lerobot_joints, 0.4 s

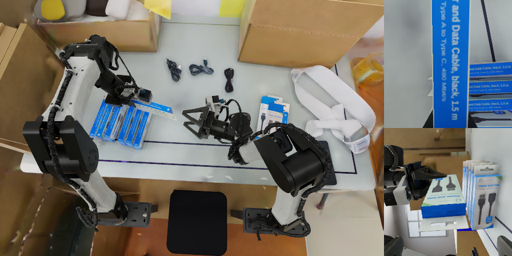R joints 30 117 36 79 -45 90, 315 50 127, 26 97 -2, -2 -1 -100, 94. L joints 4 113 98 -79 20 110, 364 234 140, -3 -34 -94, -97 25 -6, 22. Camera 45 20 817, 33 1 -94, 5 -100 0
{"right_j1.pos": 29.6, "right_j2.pos": 117.0, "right_j3.pos": 36.0, "right_j4.pos": 79.4, "right_j5.pos": -45.3, "right_j6.pos": 89.7, "right_grip.pos": 100, "left_j1.pos": 4.3, "left_j2.pos": 112.5, "left_j3.pos": 98.1, "left_j4.pos": -78.8, "left_j5.pos": 19.7, "left_j6.pos": 109.6, "left_grip.pos": 23}

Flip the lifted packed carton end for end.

{"right_j1.pos": 29.6, "right_j2.pos": 117.0, "right_j3.pos": 36.0, "right_j4.pos": 79.4, "right_j5.pos": -45.3, "right_j6.pos": 89.7, "right_grip.pos": 100, "left_j1.pos": 2.6, "left_j2.pos": 111.4, "left_j3.pos": 95.9, "left_j4.pos": -76.5, "left_j5.pos": 19.9, "left_j6.pos": 107.3, "left_grip.pos": 20}
